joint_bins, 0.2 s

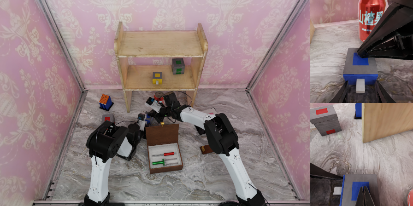R joints 33 141 108 -7 -31 -24, 483 105 52, 27 78 -57, 94 -33 0, 3. L joints -22 123 38 65 -2 -1, 436 130 26, 88 -33 -34, -35 -94 1, 43. Camera -119 70 883, 64 1 -77, 0 -100 -1

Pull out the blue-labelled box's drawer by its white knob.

128 128 129 127 129 128 5 128 128 128 128 128 128 103
